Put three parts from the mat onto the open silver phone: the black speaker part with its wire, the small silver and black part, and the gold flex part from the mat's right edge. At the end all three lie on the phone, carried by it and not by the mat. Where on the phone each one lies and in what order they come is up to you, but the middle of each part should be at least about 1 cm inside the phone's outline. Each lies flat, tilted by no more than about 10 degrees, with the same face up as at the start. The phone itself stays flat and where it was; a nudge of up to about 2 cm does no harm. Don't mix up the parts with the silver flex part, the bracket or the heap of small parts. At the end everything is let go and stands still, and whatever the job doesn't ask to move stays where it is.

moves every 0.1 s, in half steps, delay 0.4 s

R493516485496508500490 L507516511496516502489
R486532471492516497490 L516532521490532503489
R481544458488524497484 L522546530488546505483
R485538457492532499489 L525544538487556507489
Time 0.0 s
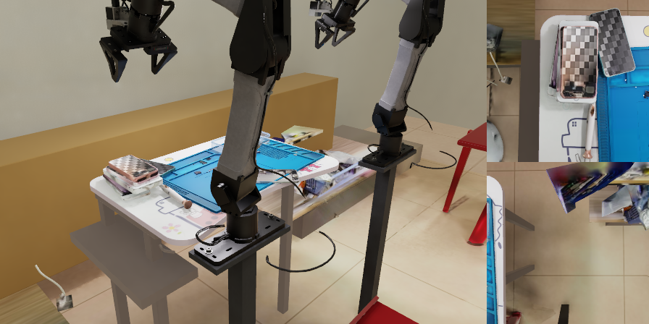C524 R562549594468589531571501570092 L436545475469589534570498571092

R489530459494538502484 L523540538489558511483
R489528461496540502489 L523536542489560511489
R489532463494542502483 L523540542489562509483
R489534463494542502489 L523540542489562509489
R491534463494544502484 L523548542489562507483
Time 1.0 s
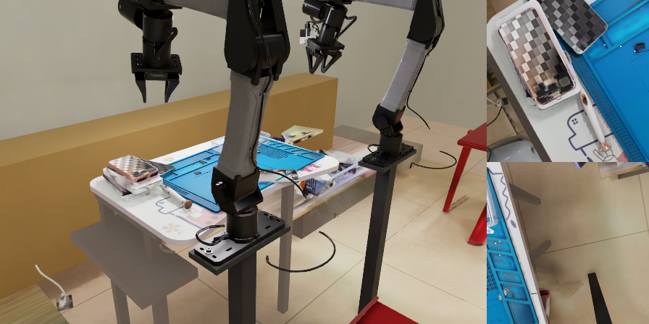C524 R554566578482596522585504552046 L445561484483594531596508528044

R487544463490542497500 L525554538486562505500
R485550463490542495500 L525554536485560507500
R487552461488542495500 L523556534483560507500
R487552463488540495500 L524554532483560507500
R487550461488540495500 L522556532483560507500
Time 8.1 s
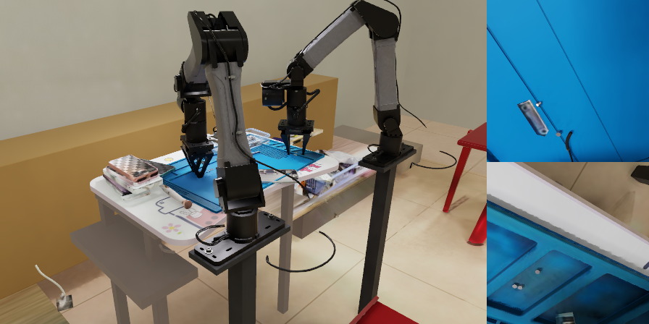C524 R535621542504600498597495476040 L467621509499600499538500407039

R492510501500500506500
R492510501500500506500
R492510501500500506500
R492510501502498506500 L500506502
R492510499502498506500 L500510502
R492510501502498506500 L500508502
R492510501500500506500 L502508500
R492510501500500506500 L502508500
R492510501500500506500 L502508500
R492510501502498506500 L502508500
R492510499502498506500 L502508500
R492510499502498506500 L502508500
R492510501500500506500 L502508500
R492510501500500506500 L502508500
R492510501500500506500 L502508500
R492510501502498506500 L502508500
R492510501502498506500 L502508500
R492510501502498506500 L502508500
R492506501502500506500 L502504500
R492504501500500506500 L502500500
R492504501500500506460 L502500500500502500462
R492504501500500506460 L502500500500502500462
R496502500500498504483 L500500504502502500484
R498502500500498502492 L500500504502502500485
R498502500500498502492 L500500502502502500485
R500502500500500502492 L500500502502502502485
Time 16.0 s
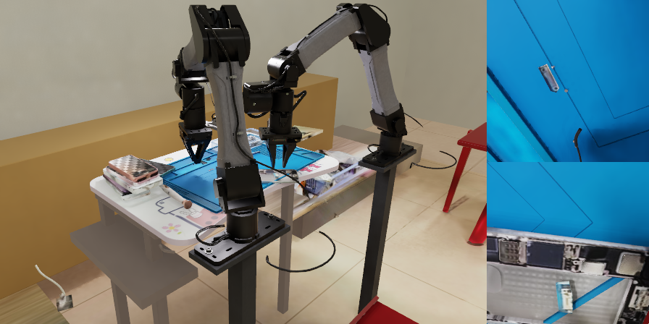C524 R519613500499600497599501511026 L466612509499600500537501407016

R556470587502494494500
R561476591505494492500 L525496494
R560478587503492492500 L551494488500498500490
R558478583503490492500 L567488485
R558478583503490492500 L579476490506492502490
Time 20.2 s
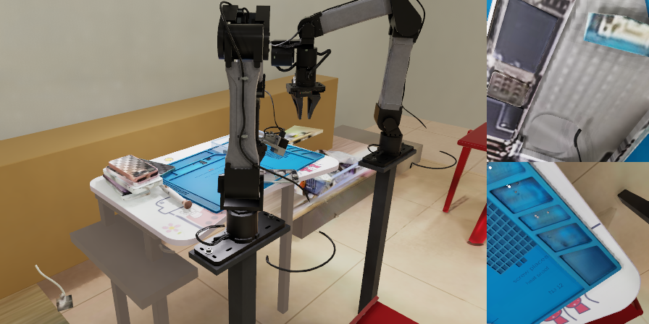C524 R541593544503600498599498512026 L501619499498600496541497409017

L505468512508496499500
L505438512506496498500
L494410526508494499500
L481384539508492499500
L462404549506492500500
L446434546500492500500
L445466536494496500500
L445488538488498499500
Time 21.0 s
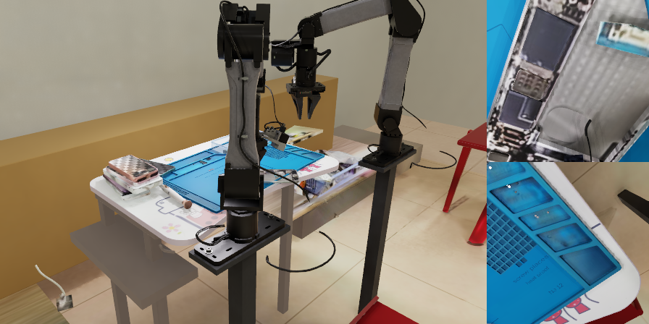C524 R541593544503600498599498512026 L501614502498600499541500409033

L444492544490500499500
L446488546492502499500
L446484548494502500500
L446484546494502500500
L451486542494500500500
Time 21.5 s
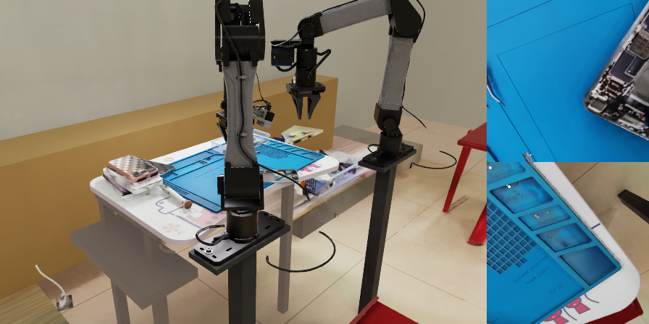C524 R541593544503600498599498512026 L491606515498600503547503412033

L464488521492502499500
L471488512492502499500
L475488510492502499500
L473488514494500498500
L473490512494500498500
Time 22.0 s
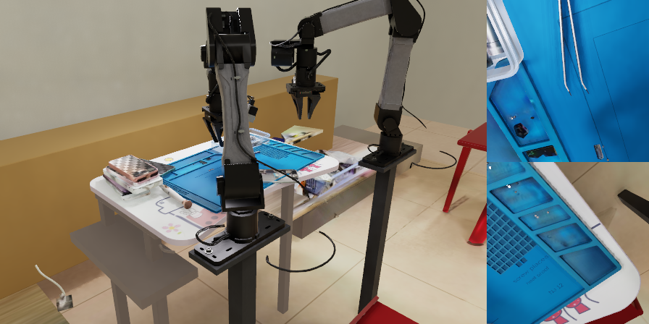C524 R541593544503600498599498511026 L481606528498600503549504413033

L476490504492500497500
L482490503492500499500
L484490501492500499500
L486490499492500499500
L484490499494500498500
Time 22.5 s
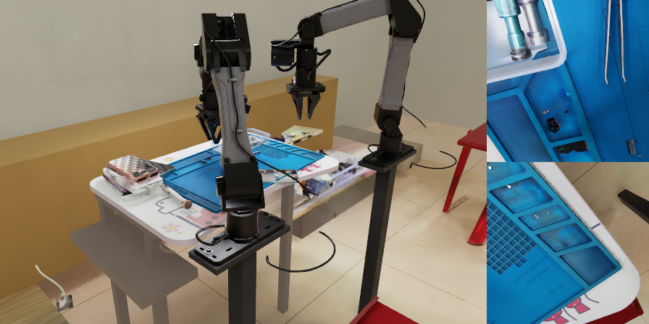C524 R541593544503600498599498511026 L476606533498600503549504413033

L484490497494500498500
L486490493494500498500
L491490491494502500500
L495490490494502500500
L495490490494502500500
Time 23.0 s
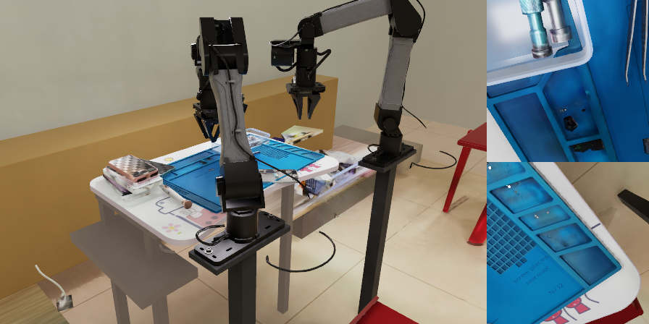C524 R541593544503600498599498511026 L475606536498600503549503413033

L497490490494500498500
L497492492494500498500
L497494492
L497498492
L498500494
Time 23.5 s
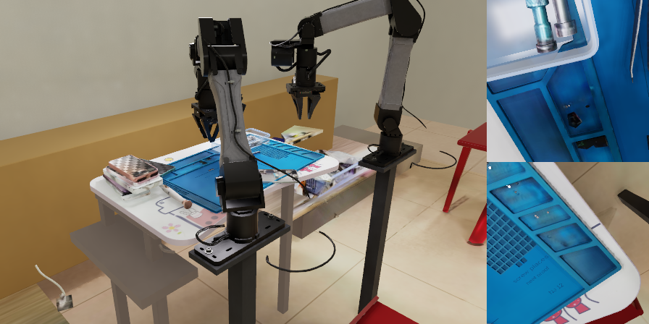C524 R541593544503600498599498511026 L473605536498600502549503413033

hold
hold
hold
hold
L500528502502496500500
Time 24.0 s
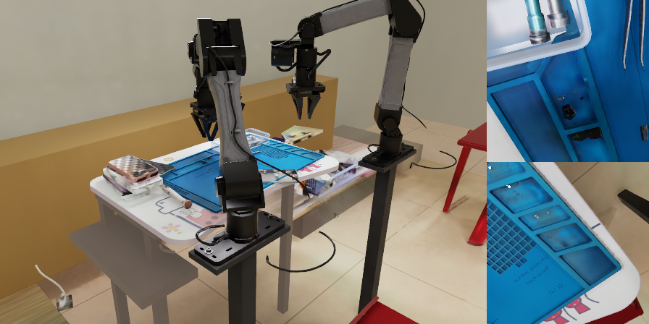C524 R541593544503600498599498511026 L473605535499600500549500413033

L498550502502492500500
L498566502502490500500
L495566508504488500500
L493556514506486502500
L495540516508488503500
L495534514508490503500
L497532512506490502500
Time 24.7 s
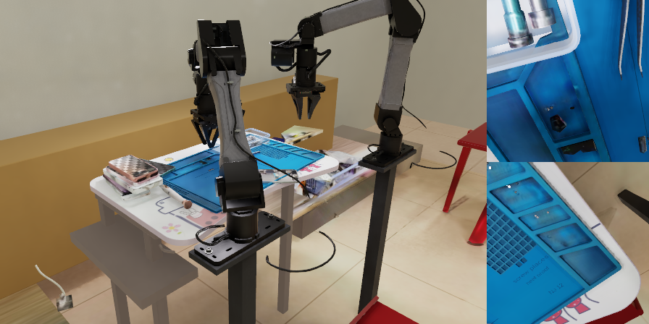C524 R541593544503600498599498511026 L473610533499600497549497413033

L497532510506492502500
L497534508504492500500
L498534506504492500500
L498532506504492500500
L498530504504492500500
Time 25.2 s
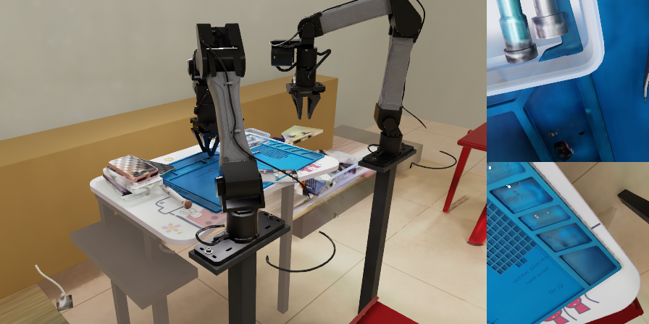C524 R541593544503600498599498511026 L473616534499600498552499414033

L500524506504494500500
L500520506504494500500
L500516506504494500500
L500514504504494500500
L500514502504494500500
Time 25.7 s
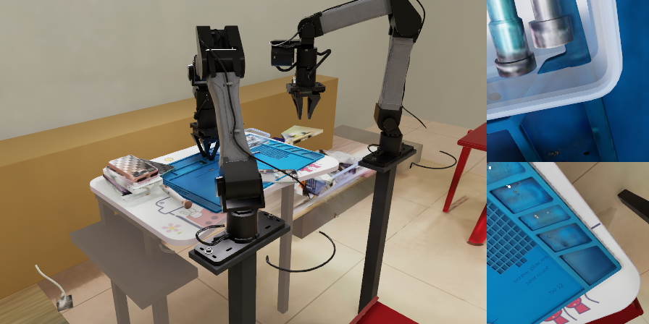C524 R541593544503600498599498511026 L472620534499600498552499415033

L500514502502494500500
L500508504502494500500
L500508504504494500500
L500508504
L500508504
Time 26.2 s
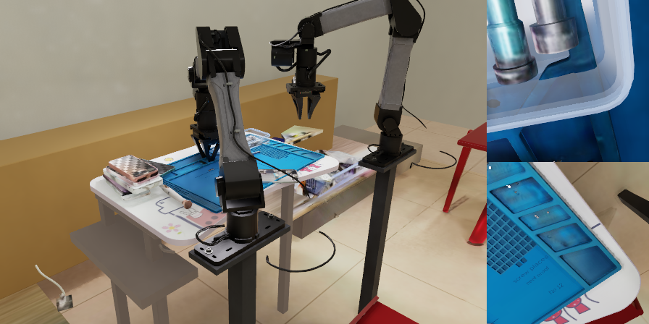C524 R541593544503600498599498511026 L472621534499600498552499415033

L500508502
L500506500
L500506500
L500508500
L500508500
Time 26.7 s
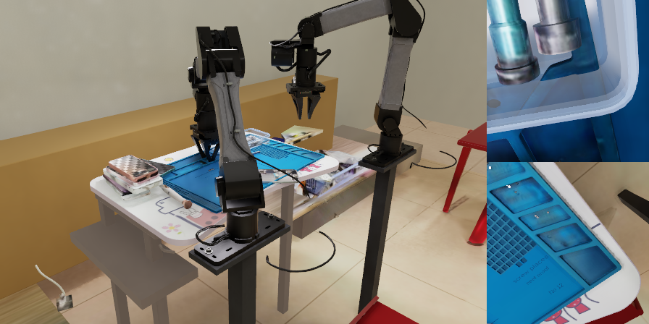C524 R541593544503600498599498511026 L472621534499600499554499416033

L500506500
L500506500
L500504500
L500502500
L500502500500500500466
L500502500500500500466
L500502504502500502487
L500502504502500502491
L498502504502500502491
L500502504502500502491
L500466504
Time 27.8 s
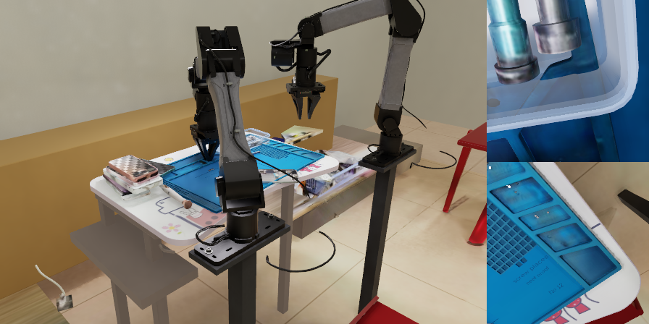C524 R541593544503600498599498511026 L472621534499600498554499416010

L500430502
L500430504
L500438500
L503456488
L503462486
L503462490
L503462492
L502464494
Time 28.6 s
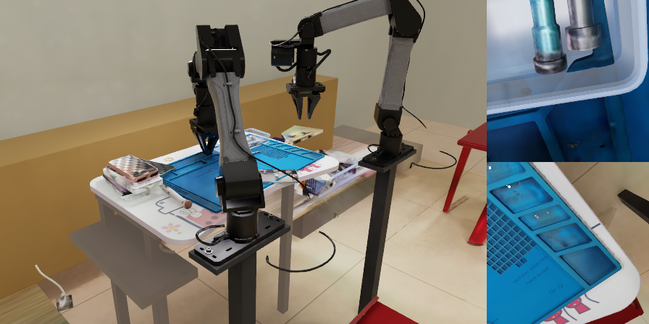C524 R541593544503600498599498511026 L472617536499600501554501416010

L502468496
L502474498
L500480500
L500490502
hold
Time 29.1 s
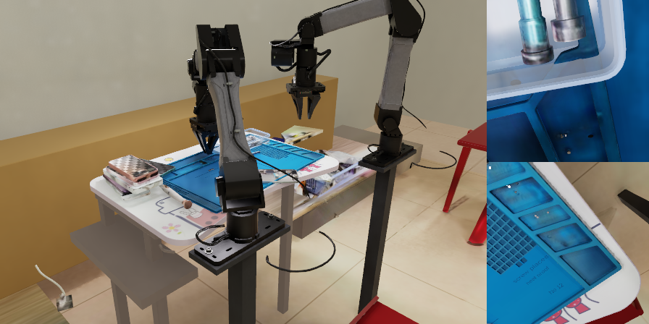C524 R541593544503600498599498511026 L472615535499600498554499416010

L500504502
L500504502
L500504502
L500504502
L500504502
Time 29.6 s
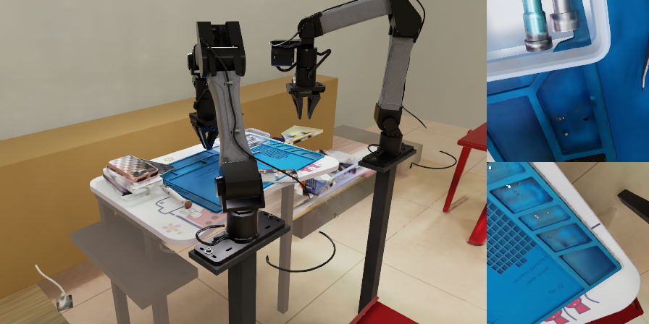C524 R541593544503600498599498511026 L472612535499600499555500416010

L500504502
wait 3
L523500484
L549496468500504500491
L560492456500506500491
L573486459504508500491
L573490461508508501491
L571498457506506498491
L571502457506504498491
L573504459506504498491
L573504459506504498491
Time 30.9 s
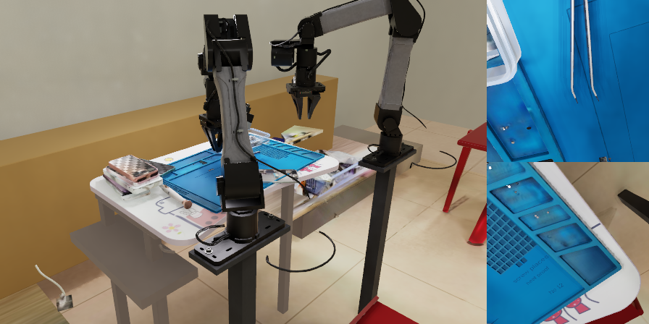C524 R541593544503600498599498511026 L481611527498600497552498414010

L575504458504504498491
L575504458504504498491
L574504456
L572518455504504498491
L567532457504504498491
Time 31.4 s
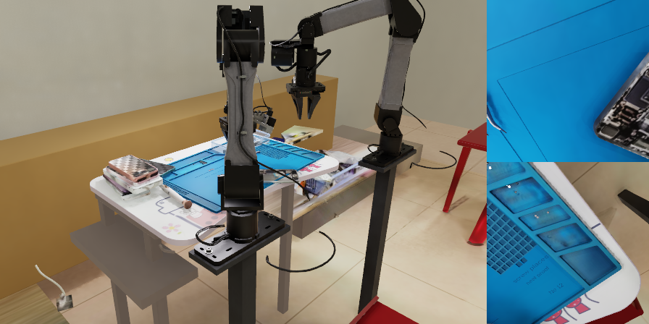C524 R541593544503600498599498511026 L494610517498600498548499412010

L553536466
L531540484
L514540501506498496491
L508532507506498496491
L506528504
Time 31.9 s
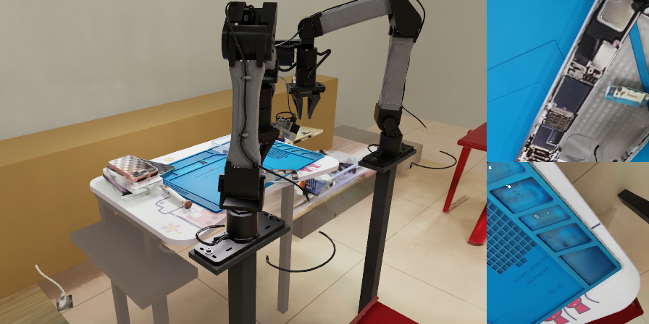C524 R541593544503600498599498511026 L510612506497600498542499409010

L506522502502500498517
L504522498500500498517
L504520496498500498513
L504518494
L504484494
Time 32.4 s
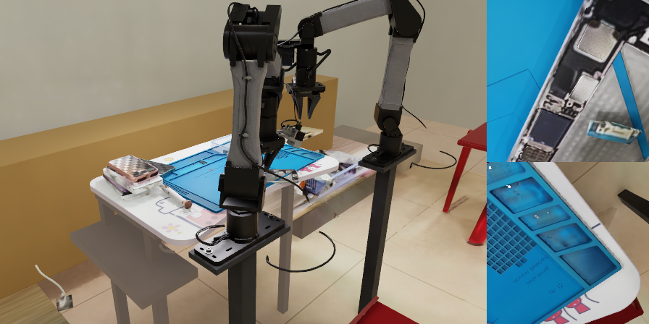C524 R541593544503600498599498511026 L512616505498600500543501410010

L504452494
L504422494
L504396494
L501388488
L500390478492500499500
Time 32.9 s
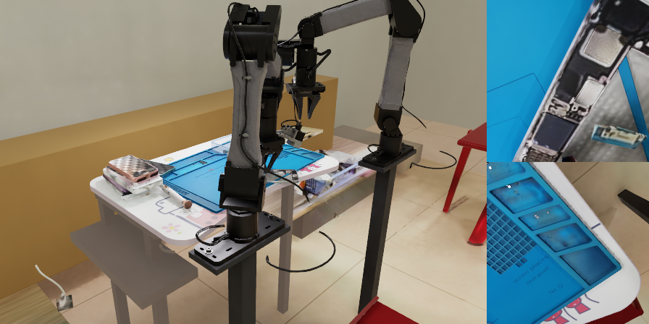C524 R541593544503600498599498511026 L512616506498600501543502410026

L498428472490500501500
L498462470488500501500
L496488470488500501500
L500492478492500499500
L501492486
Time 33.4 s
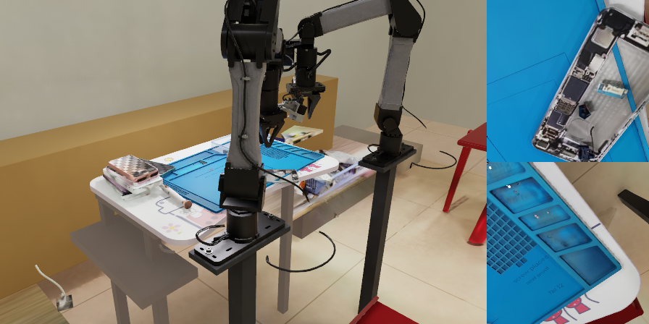C524 R541593544503600498599498511026 L513600509499600505543505410026

L501492488
L503492492
L502492494
L502494498
L504496500
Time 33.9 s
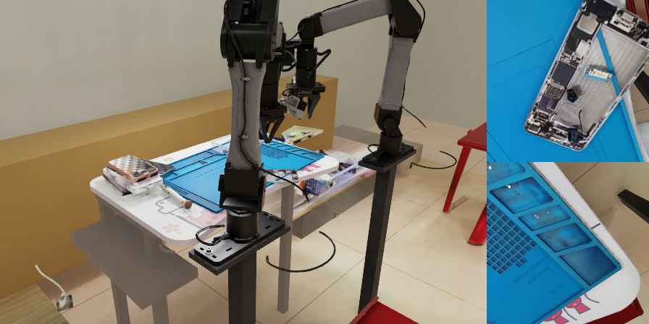C524 R541593544503600498599498511026 L512596506498600501543502410026

L504498502
L504500502
hold
hold
hold
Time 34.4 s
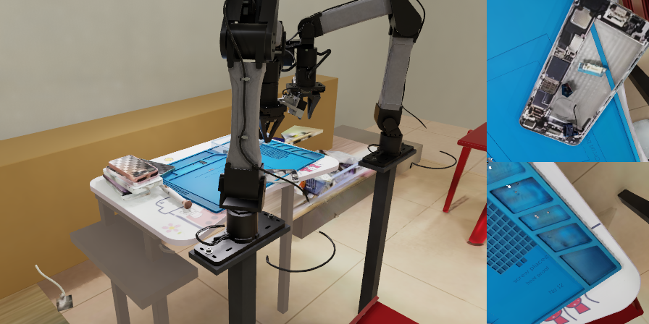C524 R541593544503600498599498511026 L512595505498600500543501410026

hold
hold
hold
hold
hold
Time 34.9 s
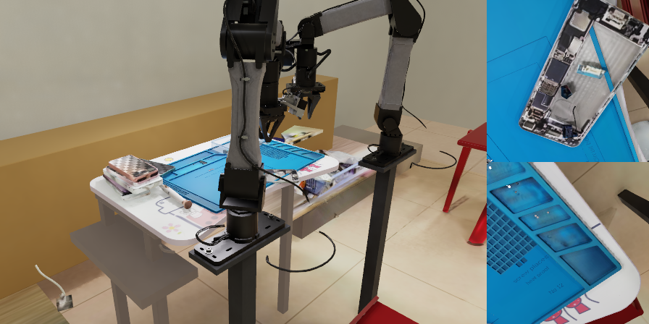C524 R541593544503600498599498511026 L513595505499600500543501410026

hold
hold
hold
hold
hold
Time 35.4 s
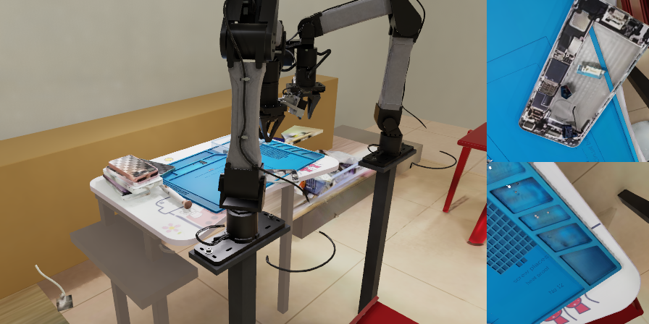C524 R541593544503600498599498511026 L513595505499600500543501410026

done
